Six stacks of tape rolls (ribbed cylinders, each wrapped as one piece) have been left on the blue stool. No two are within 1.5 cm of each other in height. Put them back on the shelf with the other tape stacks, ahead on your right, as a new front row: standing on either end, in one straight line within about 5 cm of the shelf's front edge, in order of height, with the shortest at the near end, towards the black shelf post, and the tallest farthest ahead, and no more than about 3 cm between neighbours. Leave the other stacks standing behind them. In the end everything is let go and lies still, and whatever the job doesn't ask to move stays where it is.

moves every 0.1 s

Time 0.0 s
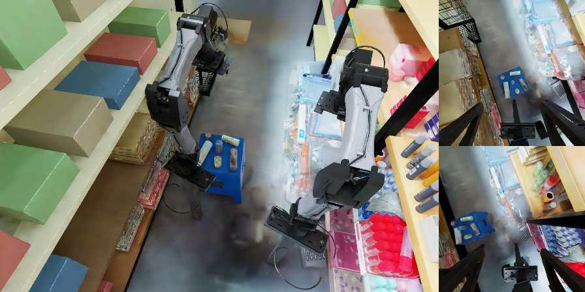C552 R595639385528588538583497445092 L499637446527587542585499448092

R496504507506505498472
R492509514511511497472
R484517515511511497485
R482516515511510496500
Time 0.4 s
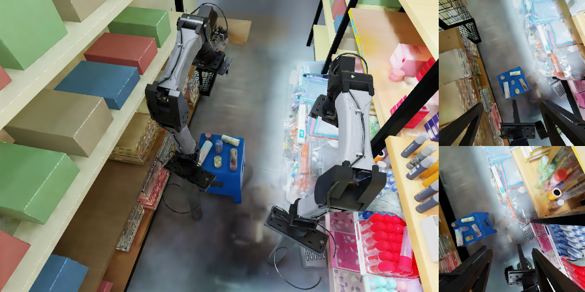C552 R590646388528588538582499443065 L499637446527587542585499448092

R482516514510509496500
R484519514507508497500
R486522515505507497500
R487524515503507497500
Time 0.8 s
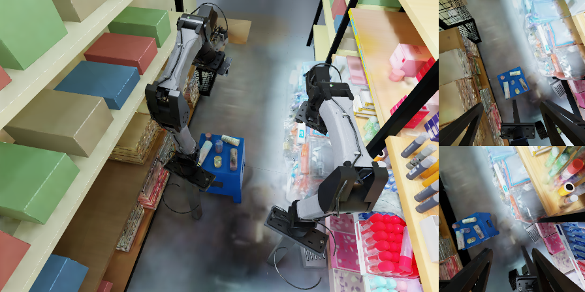C552 R581655392529587539581499441065 L499637446527587542585499448092

R492519513502506497500
R488521513502506497500
R484524513503505497500
R478528513503504498500
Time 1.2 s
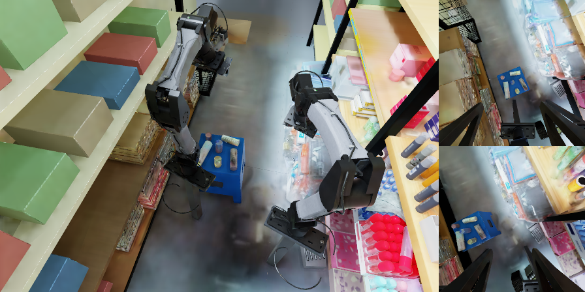C552 R574664395529587539581499441065 L499637446527587542585499448092

R486521511503505498500
R487520511503505498500
R484522511504505497500
R478529511502503497500
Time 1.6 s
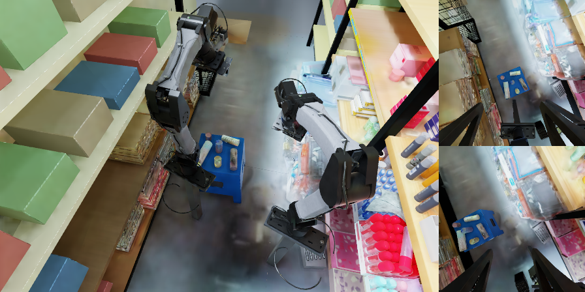C552 R567672397529588539581500441065 L499637446527587542585499448092

R483525509502503497500
R484523510502503498500
R482524510503503498500
R478529510502502498500
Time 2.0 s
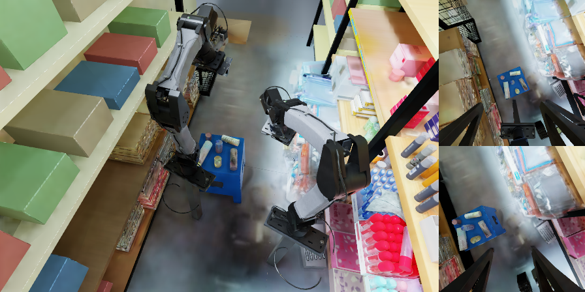C552 R559681400527588539582500442065 L499637446527587542585499448092

R483525508501502498500
R483524507500502499500
R480524508500501501500
R474530506499500502500
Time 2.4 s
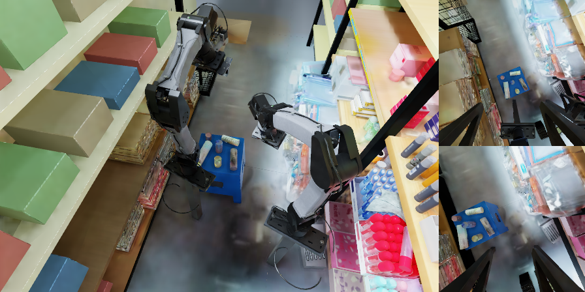C552 R551689402526589538583500444065 L499637446527587542585499448092

R479526504498500502500
R476525507499500503500
R473523511500500504500
R466526514500499505500
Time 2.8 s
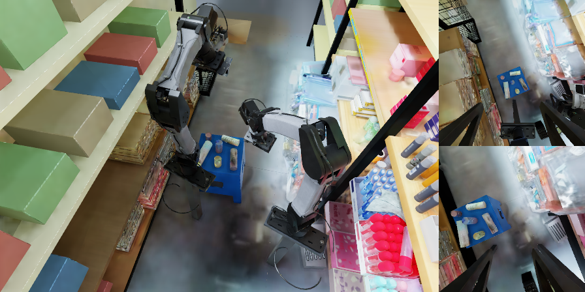C552 R543698403522591536584501446065 L499637446527587542585499448092

R473518513500499504500
R472517514501499505500
R470516516501499505500
R465522517500499505500
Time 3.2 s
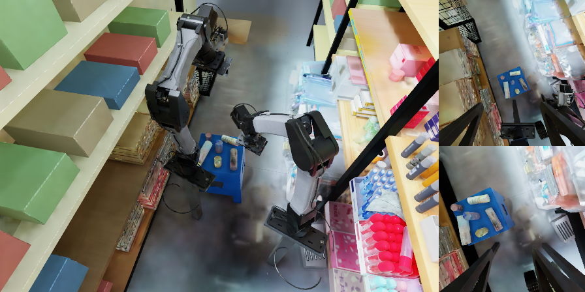C552 R536706406518592534585502448065 L499637446527587542585499448092

R471519513499499504500
R472520513499499505500
R470520514498499505500
R465525516498498506500
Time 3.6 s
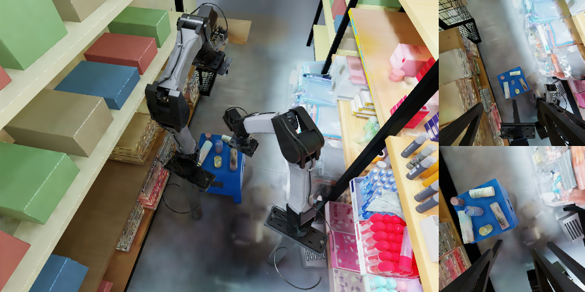C552 R527714409514594531586504450065 L499637446527587542585499448092

R471520512498498505500
R472520510497498505500
R470520513496497505500
R463525517496497506500
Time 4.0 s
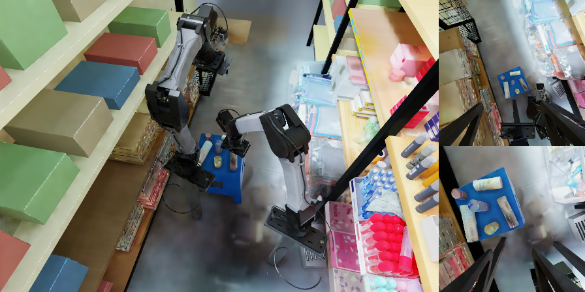C552 R519722412508596528588506452065 L499637446527587542585499448092

R472520510496497504500
R473522507494496503500
R471523507491494503500
R470525509490493503500
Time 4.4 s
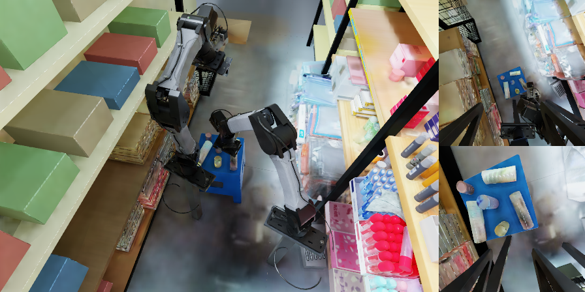C552 R509729418501597525589511455065 L499637446527587542585499448092

R470526507489493503500
R472526505488493502500
R475522505490493502500
R476521507491494502500
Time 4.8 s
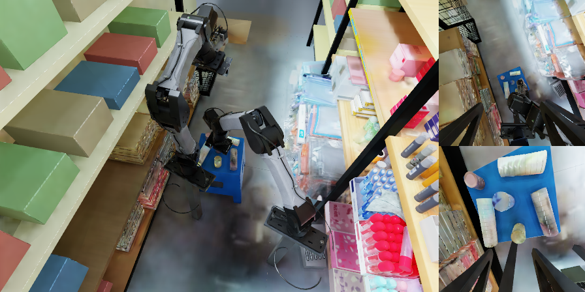C552 R499735425494598521590514458065 L499637446527587542585499448092

R478521507490494502500
R485516503492495500500
R488515500492496500500
R491514498492496499500
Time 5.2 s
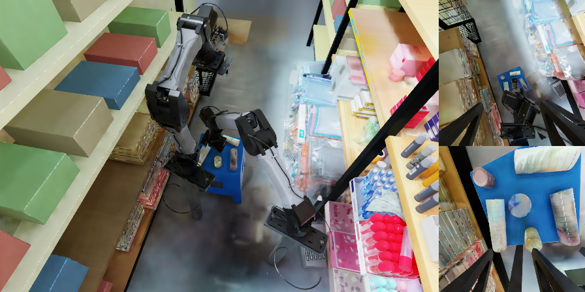C552 R493739430489598518590517460065 L499637446527587542585499448092

R492512499493497499500
R494513498494497498500
R496513495494497498500
R495512497495497498500
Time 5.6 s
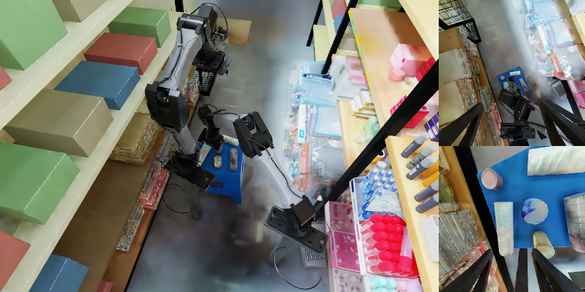C552 R489740434486598517590520461065 L499637446527587542585499448092

R495512496495497498500
R497511495495497498500
R498510493494497498500
R499510492495497498500
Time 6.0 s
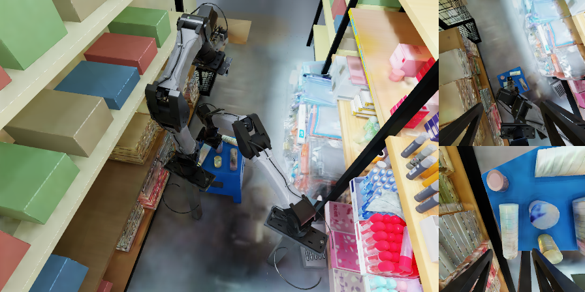C552 R487741436485597517590521461065 L499637446527587542585499448092

R499510493495497498500
R500510494497498498500
R499510497498499499500
R499510498499500499500
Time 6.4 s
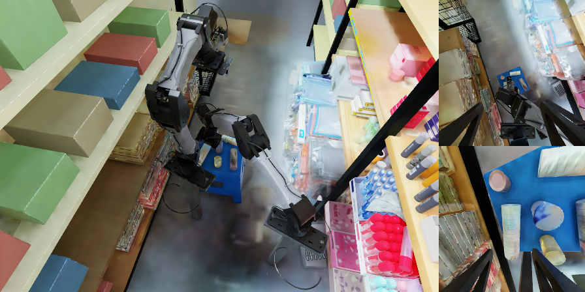C552 R486741436484597517590522461065 L499637446527587542585499448092

R499510497
R500510496
R499510496
R499509497
R499509497
R499509496
R499508497
R499508497
R499508497
R499508497
R499508497
R499508497
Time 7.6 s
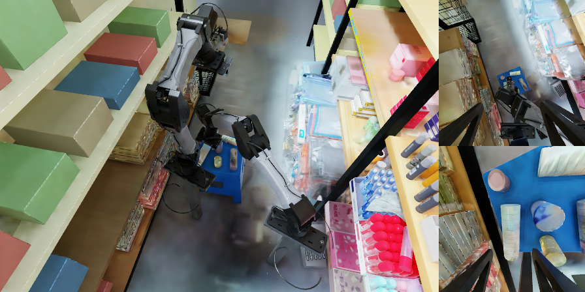C552 R486742436484597517590521461065 L499637446527587542585499448092

R500507497
R500505496
R500502498
R500501498
R500501498
R500501498
R500501498
R500501498
R500501498
R500501498
R500501498
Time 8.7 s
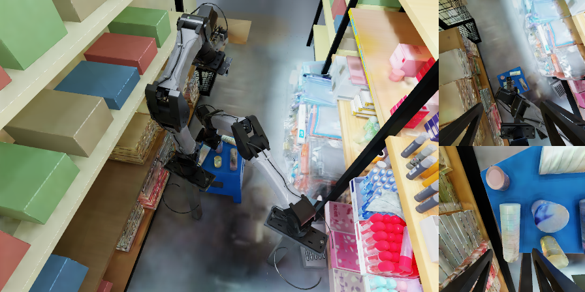C552 R486743436484597517590521462065 L499637446527587542585499448092

R501501498
R502502498
R502502499
R502502499
R496513504502501499500
R491524509504501499500
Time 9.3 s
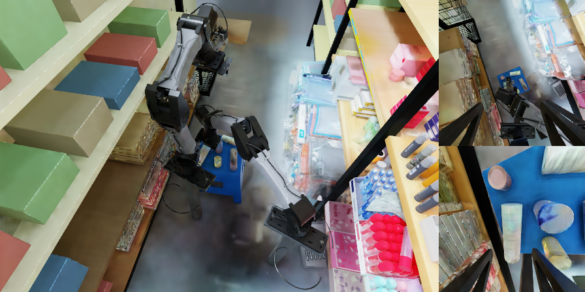C552 R484744437484597517590522462065 L499637446527587542585499448092

R492522507503501499500
R498525501500501498500
R502520499499502497500
R503513502499502498500
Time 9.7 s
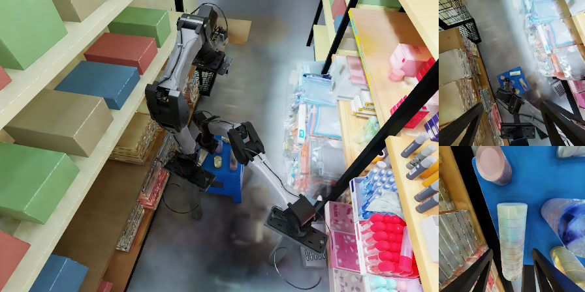C552 R482753436484597517590521463065 L499637446527587542585499448092

R503514501
R504514500
R504513499498500498500
R505512498498500498500
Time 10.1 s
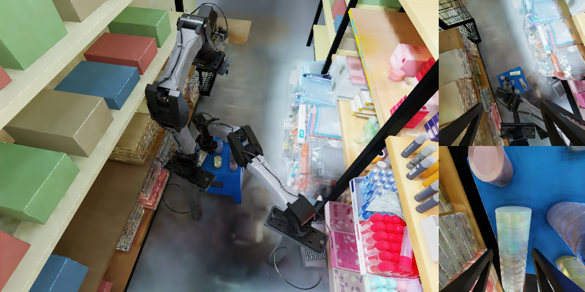C552 R481757438484597517590521462065 L499637446527587542585499448092

R504510499
R505507499
R504506499
R505507498
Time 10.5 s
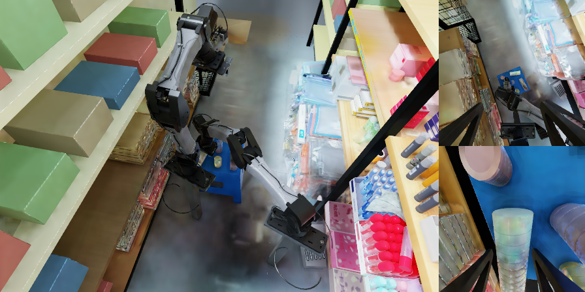C552 R481759438484597517590521462065 L499637446527587542585499448092

R504506499
R504506499
R504503498
R504500498499500499500
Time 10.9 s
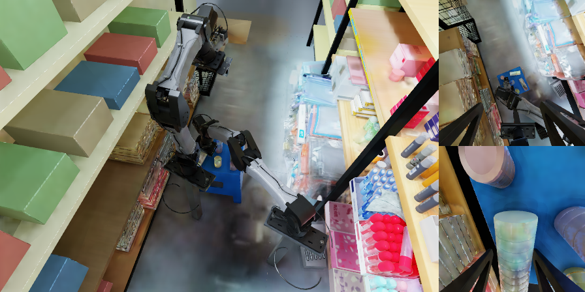C552 R481760439484597518590522462065 L499637446527587542585499448092

R505499497
R505500497
R505499497
R504499497
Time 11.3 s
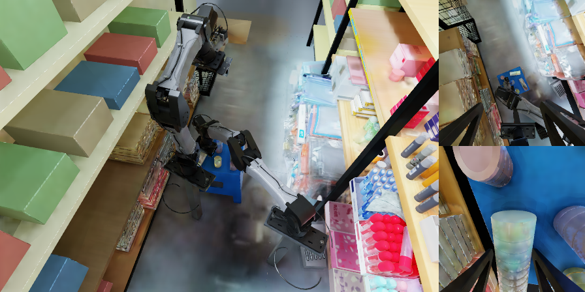C552 R481760438484597517590521462064 L499637446527587542585499448092

R504499497
R505498497
R504498497
R504499497
R505499497
R505499497
R505499497
R504499497
R504499497
R505498497498501499460
R505498497498501499460
R504498497498500499460
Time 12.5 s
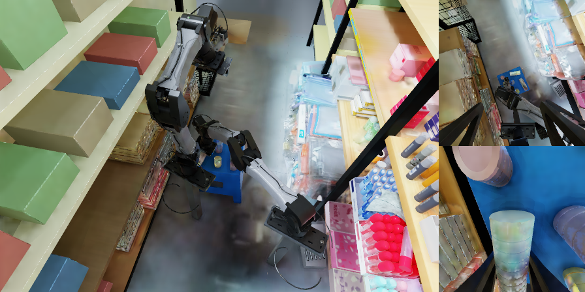C552 R481760438484597517590521462045 L499637446527587542585499448092

R504498497499500499460
R504498498499500499460
R504498498
R504498497
R504498497
R504498498
R504497498
R503497498
R503498498
R504498498
R504498498
R504498498
R504498498
R504498498
R507480501501502496490
R511463504504503493490
R519446513509505488490
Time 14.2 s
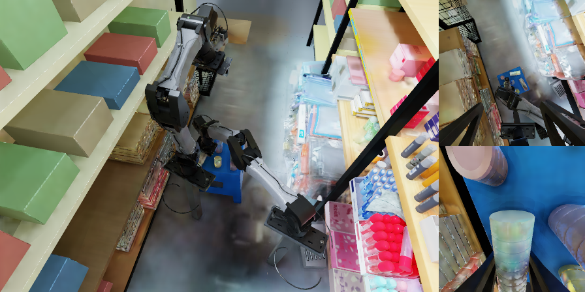C552 R483760437488598517591517462045 L499637446527587542585499448092

R525429524515506485490
R517432527515505490490
R518425537519505490490
R523424545521504489490
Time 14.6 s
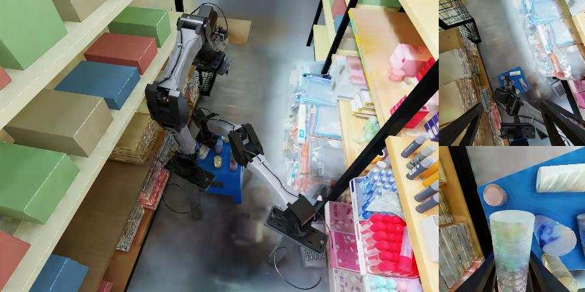C552 R487748443500596528591512460045 L499637446527587542585499448092

R521438537517503490490
R525444538518504488490
R534453540518505485490
R533440547522506488490
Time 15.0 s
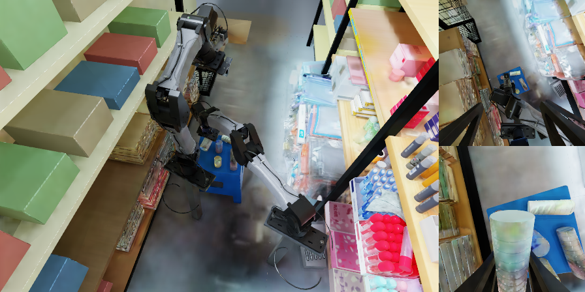C552 R492737451509591540591509459045 L499637446527587542585499448092

R528429554526506493490
R521445541520505495490
R523444541521505494490
R527441543523505492490
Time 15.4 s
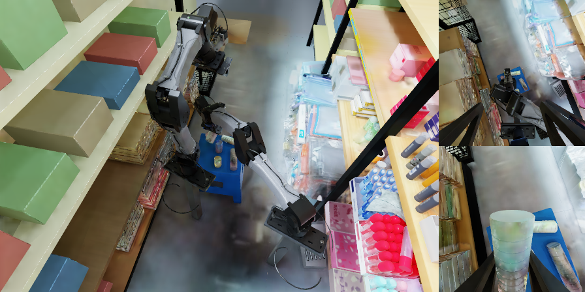C552 R499732459518585550590506457045 L499637446527587542585499448092

R524442540522504493490
R531439541523505493490
R524441536520504496490
R527437538522505496490
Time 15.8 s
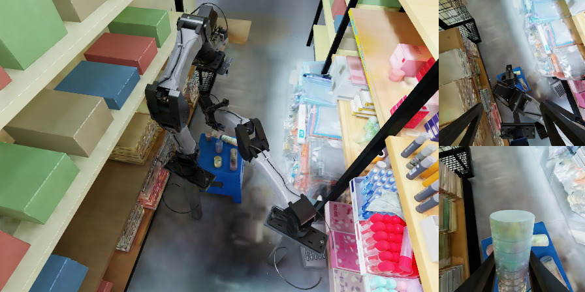C552 R506730464525578557590504456045 L499637446527587542585499448092

R529433542524505496490
R524438534521504497490
R520440532520504498490
R527441531520504497490
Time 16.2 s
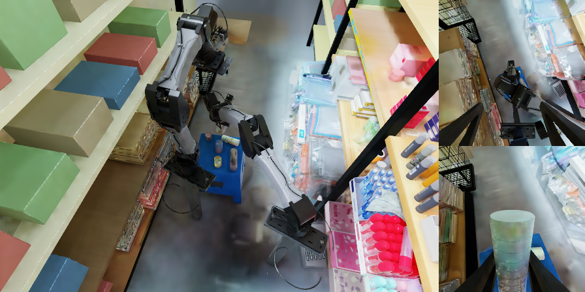C552 R512726470529572563589504455045 L499637446527587542585499448092

R535442531520504496490
R545441532521505495490
R536440532520505497490
R524440528519505499490
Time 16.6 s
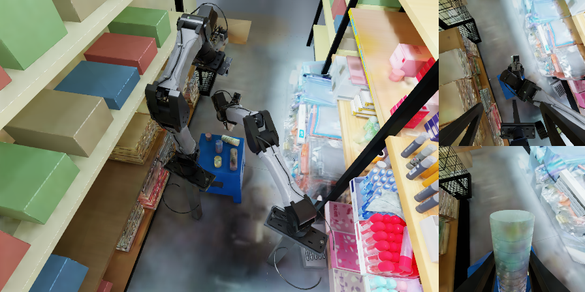C552 R523725474534567566588503453045 L499637446527587542585499448092

R524441526519504498490
R532444523519503497490
R543445523519504496490
R540444524519505497490
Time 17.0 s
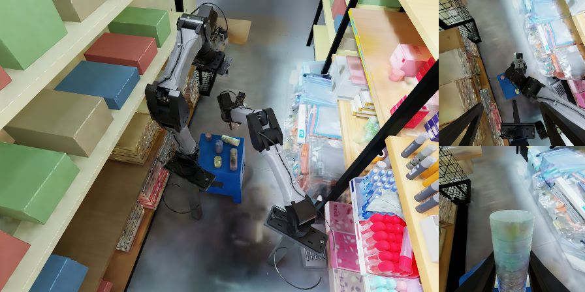C552 R530724475536563569588502453045 L499637446527587542585499448092

R544442526520505497490
R544441524520505496490
R546442522520504496490
R537441521519504497490
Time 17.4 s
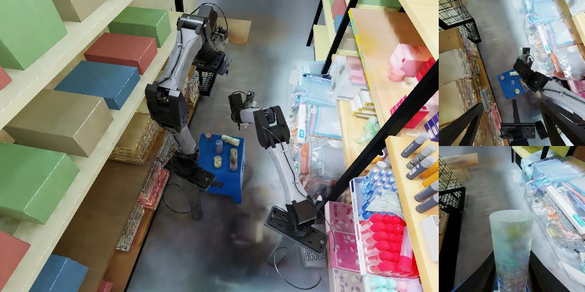C552 R543723478540557571587501451045 L499637446527587542585499448092

R540441521520503497490
R542441521521502497490
R544442520521500497490
R547440519521501497490
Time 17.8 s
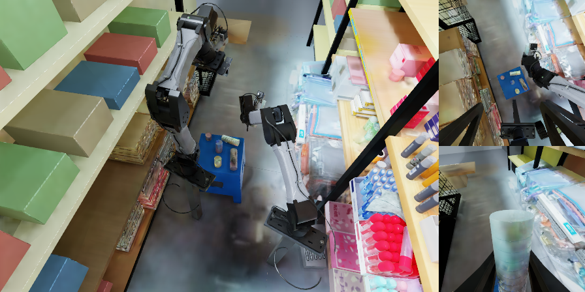C552 R556723479543552574586500449045 L499637446527587542585499448092

R547437518522501496490
R531437517521500497490
R530435517521500497490
R522436516520500497490
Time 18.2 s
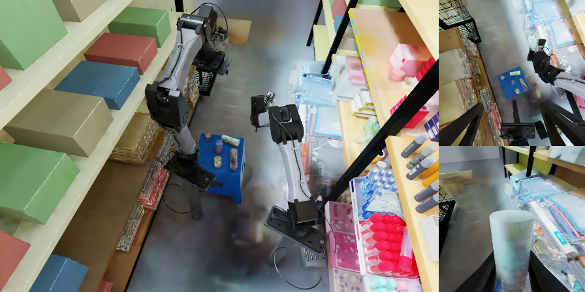C552 R568721480547546576585499448045 L499637446527587542585499448092

R529435512521501496490
R537433509522502495490
R532435509520502496490
R537432509521502495490
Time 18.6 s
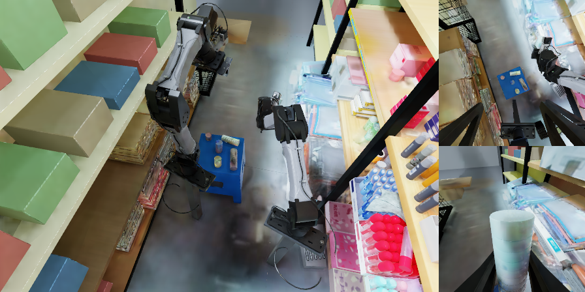C552 R576719479550540577585499447045 L499637446527587542585499448092

R527433510520501496490
R530430506521501495490
R535427503522502493490
R529431503521501494490
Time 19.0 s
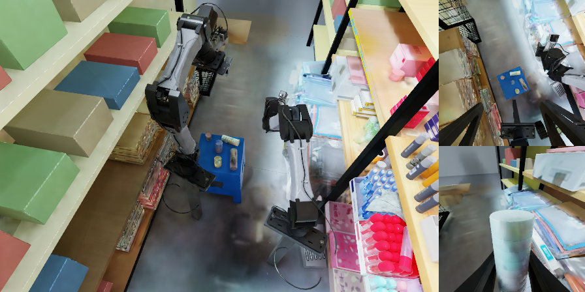C552 R585715478552533579584498445045 L499637446527587542585499448092

R534428502522502494490
R522432504520501495490
R517434504519500496490
R522430501520501494490
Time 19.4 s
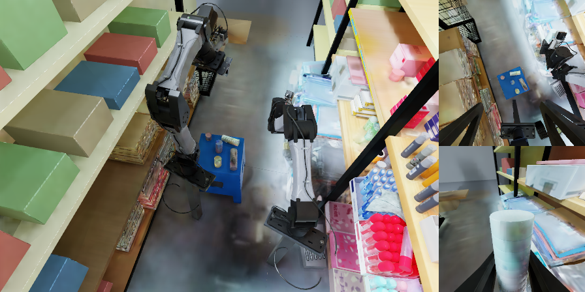C552 R591712477554527579583498444045 L499637446527587542585499448092

R531425496521501492490
R528429497520502493490
R534425496521502493490
R522430499520501494490
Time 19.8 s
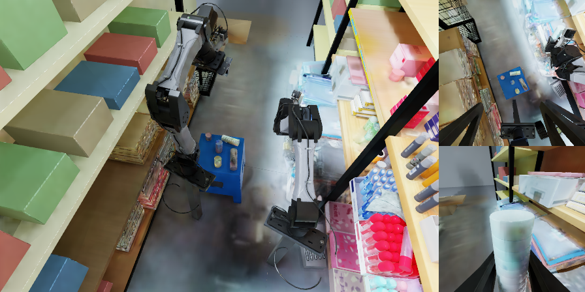C552 R600707475558521579581497441045 L499637446527587542585499448092

R514434500518500495490
R524425494520501492490
R521429495519500493490
R536419488522502490490
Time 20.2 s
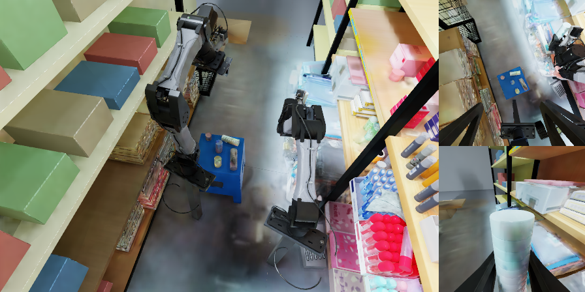C552 R605703474559515579581496441045 L499637446527587542585499448092

R529423492521502492490
R519430494519501493490
R523424492520500491490
R517430493518499492490
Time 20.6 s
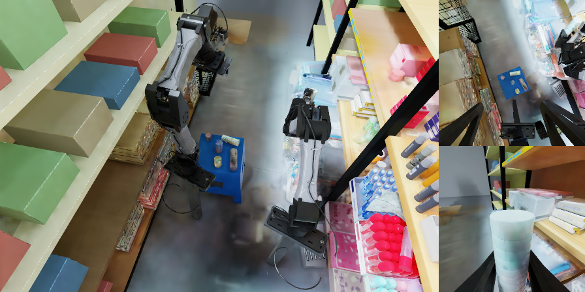C552 R612698472561508579579496439045 L499637446527587542585499448092

R528422488520500490490
R526426489519501492490
R531426486519500491490
R532426485518499491490
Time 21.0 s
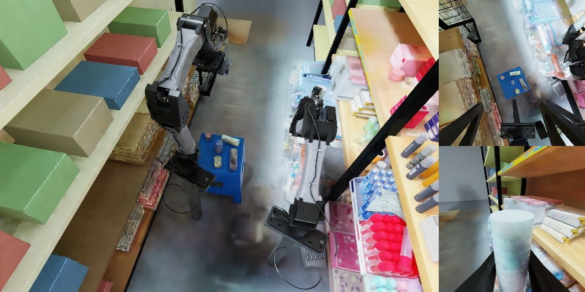C552 R621692469563503578578496437045 L499637446527587542585499448092

R522432488517498492490
R525432487517499492490
R529434487517498493490
R536436486517498493490
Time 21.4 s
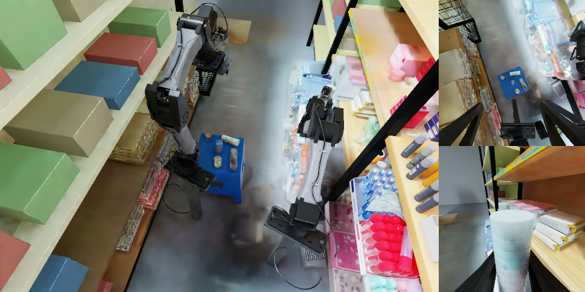C552 R630689466563500578578497437045 L499637446527587542585499448092

R540436485518499493490
R539448486515499495490
R532460490512498496490
R527471494510497497490
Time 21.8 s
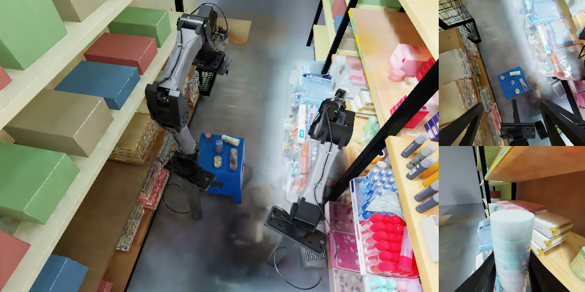C552 R643688461565499576576497435045 L499637446527587542585499448092

R516471499510497497490
R523474497510498497490
R532479495509499497490
R529482495508499497490
